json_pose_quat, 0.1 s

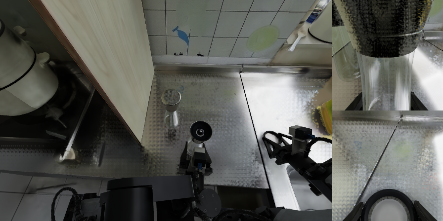R 284 -374 203, 87 30 -39, 31 -95 -3, 65. L 219 -71 242, 100 -5 -6, -5 -100 0, 55. Camera 61 0 747, 51 7 -86, 8 -100 -3
{"right": {"position": [0.284, -0.374, 0.203], "rotation": [0.101, -0.825, -0.124, -0.542], "gripper": 0.065}, "left": {"position": [0.219, -0.071, 0.242], "rotation": [0.016, 0.728, -0.017, 0.685], "gripper": 0.055}}

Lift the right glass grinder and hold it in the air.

{"right": {"position": [0.283, -0.381, 0.196], "rotation": [0.083, -0.836, -0.119, -0.529], "gripper": 0.063}, "left": {"gripper": 0.015}}
